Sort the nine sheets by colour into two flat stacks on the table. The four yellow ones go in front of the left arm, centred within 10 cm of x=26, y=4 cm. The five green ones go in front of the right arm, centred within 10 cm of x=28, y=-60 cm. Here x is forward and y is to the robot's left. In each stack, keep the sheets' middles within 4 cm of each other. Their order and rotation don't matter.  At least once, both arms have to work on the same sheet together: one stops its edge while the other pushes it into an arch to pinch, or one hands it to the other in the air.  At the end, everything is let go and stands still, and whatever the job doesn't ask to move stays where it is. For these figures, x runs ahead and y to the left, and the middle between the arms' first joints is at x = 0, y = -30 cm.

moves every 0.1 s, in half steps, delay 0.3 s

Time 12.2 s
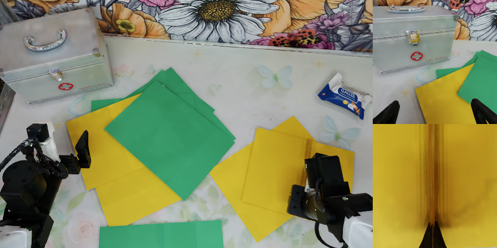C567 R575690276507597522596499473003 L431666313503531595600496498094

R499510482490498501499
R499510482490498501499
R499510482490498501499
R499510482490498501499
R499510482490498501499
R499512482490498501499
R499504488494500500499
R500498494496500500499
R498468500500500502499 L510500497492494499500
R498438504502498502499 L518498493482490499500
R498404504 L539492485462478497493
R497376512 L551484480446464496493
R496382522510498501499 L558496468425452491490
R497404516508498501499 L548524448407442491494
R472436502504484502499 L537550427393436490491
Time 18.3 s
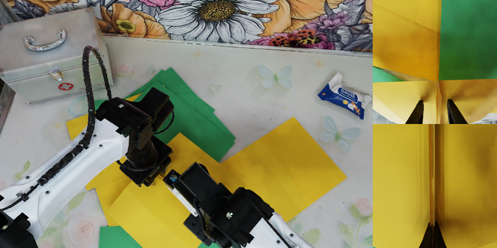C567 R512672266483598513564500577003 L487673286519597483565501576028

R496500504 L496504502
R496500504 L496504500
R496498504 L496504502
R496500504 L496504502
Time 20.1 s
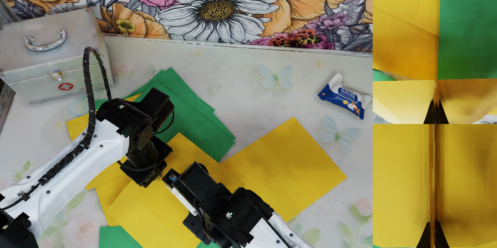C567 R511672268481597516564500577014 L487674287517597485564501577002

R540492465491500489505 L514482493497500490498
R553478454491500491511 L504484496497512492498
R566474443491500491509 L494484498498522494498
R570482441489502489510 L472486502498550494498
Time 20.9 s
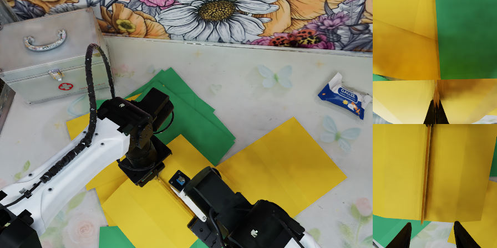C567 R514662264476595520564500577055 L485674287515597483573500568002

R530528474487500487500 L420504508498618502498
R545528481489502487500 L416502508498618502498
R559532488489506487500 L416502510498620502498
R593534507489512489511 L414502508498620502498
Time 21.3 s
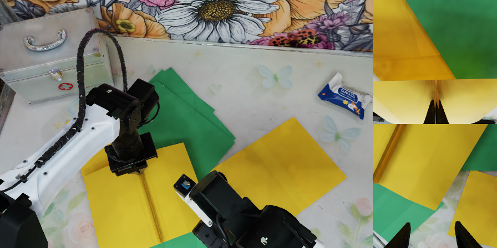C567 R516661262477595520564500577056 L475674289507597477596499529002

R614532524493516492511 L416502506498620502498
R637536536494518494515 L414504496498620504498
R641538540496518496510 L413498494500620502498
R640540544496514498515 L417488492504620498498
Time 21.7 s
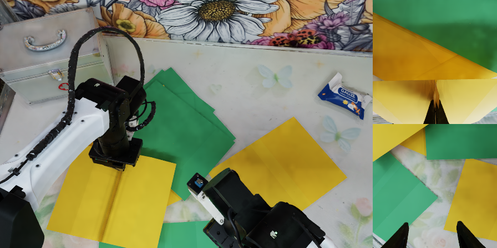C567 R525665264482597518568500573064 L463675291495597477597499475002

R638540544498512500510 L419482494508618495498
R627538543498510500512 L420484480510618495498
R617540540498508500507 L420488472508620497498
R584538526496500500507 L419492462508610497498
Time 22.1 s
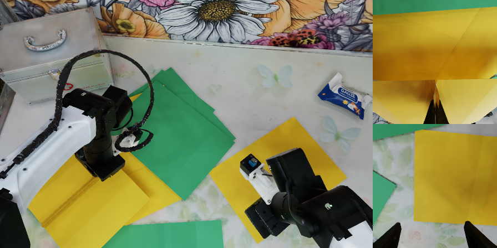C567 R550669272486597519580499560083 L450677288482596480569498428002

R559536516494496500500 L417494462508602497498
R524526502494492502500 L415514464508576497498
R504518496494492502500 L416532470508556497498
R495514492492492503500 L435554487508536499498
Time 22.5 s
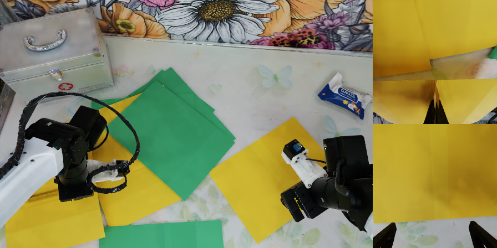C567 R570673280489597522586498551093 L437676279477597491523497403002

R495514490492494503500 L454564501508526499498
R495514490492496503500 L477550520512518499498
R495514490492496503500 L490534525512512499498
R495512490492498503500 L498518524510508499519
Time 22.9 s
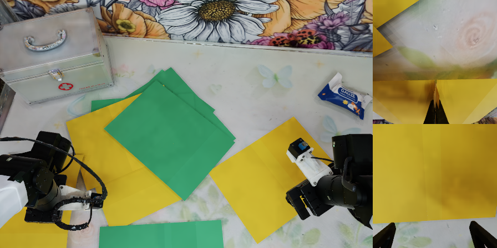C567 R572674281489597523585498553094 L423683270476597496500495400002

R497508492 L499510516506506500519
R499504492 L499506508504504500533
R500502494 L498504504502502500520
R500500496 L498486500500502500511
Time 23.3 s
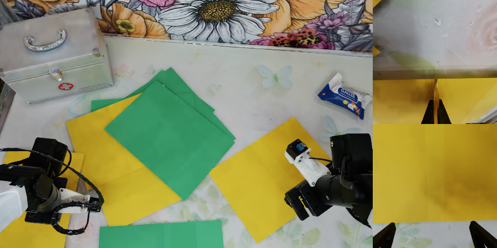C567 R572675281487597521584500554094 L421687272476597501494499400013

L498468500
L498430500
L498392504
L498390504
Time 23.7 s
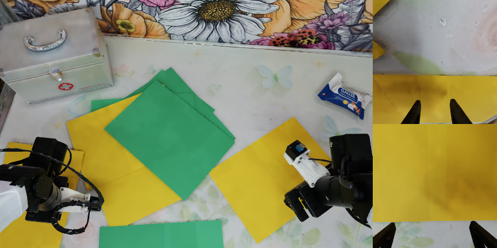C567 R571676280487597519584501554094 L422687273476597501494500400039

L497408492
L497450480492500501500
L496476478492500501500
L497486486
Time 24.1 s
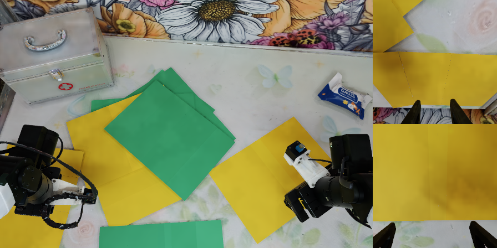C567 R571676280487597519584501554094 L422674276477597505493504400039

L498486494
L498486498
L498486500
L498488502
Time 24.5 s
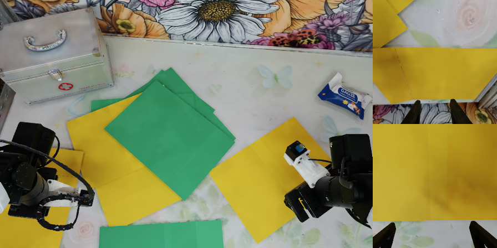C567 R571676280487597519584501554094 L422671273476597501493499400039

L498490504
L500494504
hold
hold
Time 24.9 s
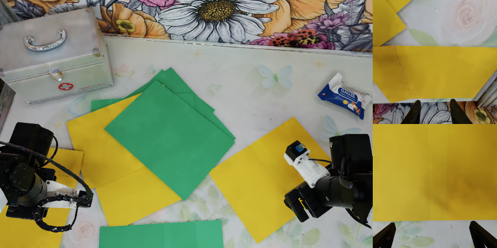C567 R571676280487597519584501554094 L421670273476597501493500400039

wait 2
R500518500
R498534500502498500500
R496564500
R494590494500496500500
R496586494
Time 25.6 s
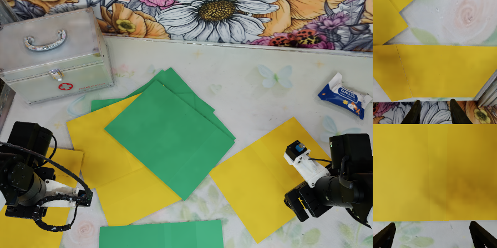C567 R571676280487597519584501554094 L421669273476597502493500400039

R498566498502498500500
R498536502504498500500
R498524500
R498518494
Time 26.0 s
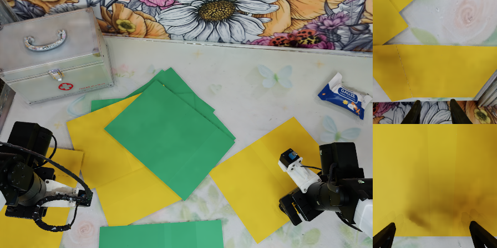C567 R571688279487598516584502554094 L421669273476597502493500400039

R499516490
R499514488
R499514486496498498500
R499514486496498498492
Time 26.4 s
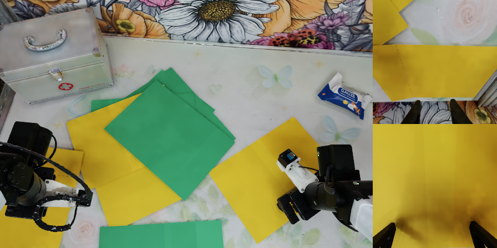C567 R571690280487597518584501554094 L421669273476597502493500400039

R499514486496498498492
R499512486496498498489
R499512484496498498494
R499512482494498498489
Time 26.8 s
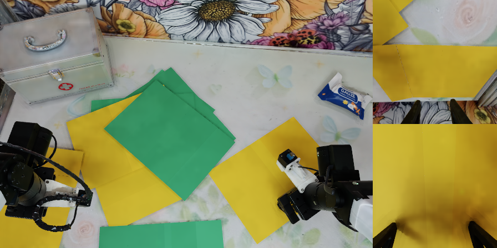C567 R571691280487597519584501554089 L421669273476597502493500400039

R499512482492498499492
R499510482492498499486
R501510482492498499491
R501512482492500499484
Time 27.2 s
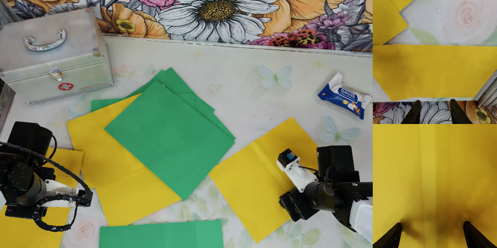C567 R571691281487597520584500554076 L421669273476597502493500400039

R503512482492500499489
R503512482492500499482
R503512482492500499488
R505512482492500497479
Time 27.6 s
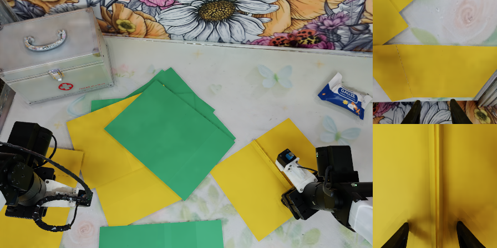C567 R571691281487597521584500555058 L421669273476597502493500400039

R505512480490500497485
R505514480490500497475
R506514477490500497483
R506514477490500497478
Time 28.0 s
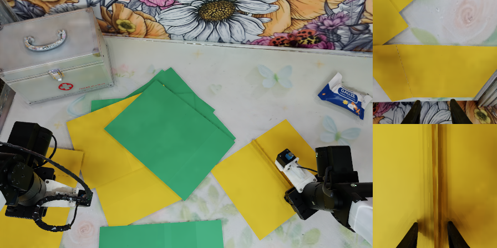C567 R570691281486597521583500555034 L421669273476597502493500400039

R506514477490500497486
R506514475488502497500
R504514476488502497500
R505504482492500499500
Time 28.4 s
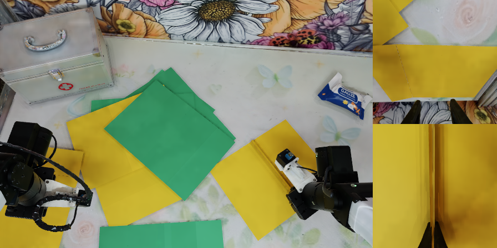C567 R570691281487597521583499555003 L421669273476597502493500400039

R503492490494500498500
R503454492496500498499
R502414496
R502392498
R501380510
R503408514510502499499
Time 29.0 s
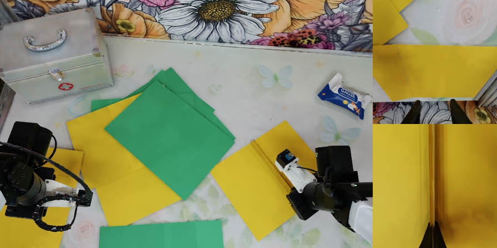C567 R571690280487597519583501555003 L421669273476597502493500400039

R503440510508502499499
R503462508508502499499
R501466516510502499499
R502466522512502501499
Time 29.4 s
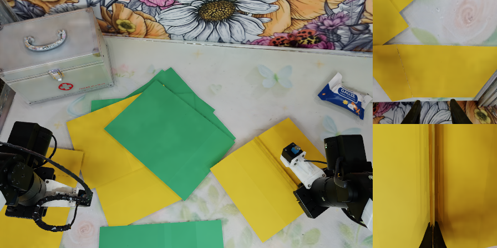C567 R570678279487598516583502556003 L421669273476597502493500400039

R502466526514502501499
R502466526514502501499
R502472522512502501499
R501486514508502499499
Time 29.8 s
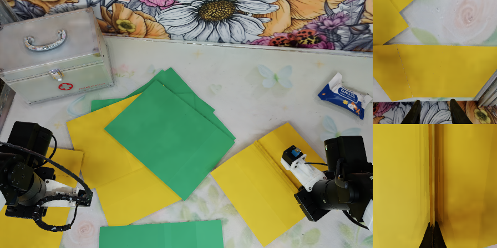C567 R571678277487598514583503555003 L421669273476597502493500400039

R502496506
hold
hold
hold
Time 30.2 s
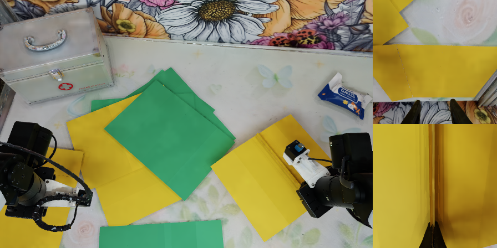C567 R570674280487597519583501556003 L421669273476597502493500400039

hold
R482500497500498500499 L506500502500490500500
R463500493500494500499 L514498505500480500500
R418498482500486500499 L533496510498454500500
R384496472500482502499 L549498511496432500500
R357496464500478502499 L561498510494412500506
R349498461498480500499 L564496503494398500506
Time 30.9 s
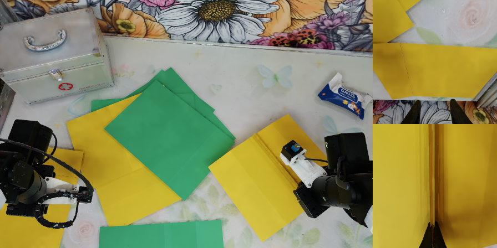C567 R567674279487597519582500557003 L422668275476597503498502400039

R347496463498482500499 L568494499494390498505
R345496469498484500499 L570494497494386498500
R354502470496490498499 L572496495492384499500
R363506468496494496499 L574496495490382499500
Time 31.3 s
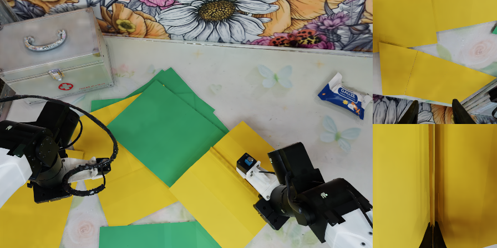C567 R543672273483597517571500571003 L432667280477597495534503406045

R398508475 L574496495490382499500
R430508479496506494499 L574494495488382499500
R471512488496508494499 L574494495488384499505
R494514494496508494499 L576494497488384499505
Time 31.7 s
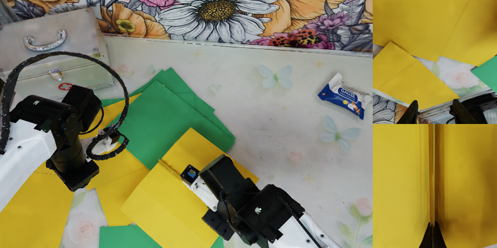C567 R517670269479597516562500579003 L443665284485598487577503436046

R504514496496506494499 L576496499486384499500
R504516496496502494499 L576496503486384499500
R504514496496502494499 L577498505486386499500
R504514494496500494499 L577498505486386501500
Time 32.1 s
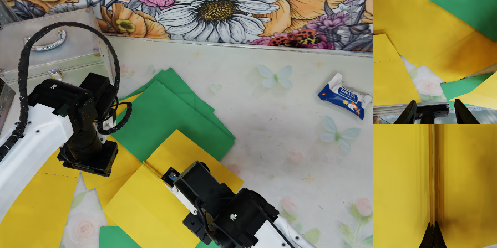C567 R511670267479596516563501577003 L455663287497598482599500484051

R504512496496500494499 L579498506486390501505
R502508496 L583500512488392499505
L585508506490410499500
L584516498490426501500
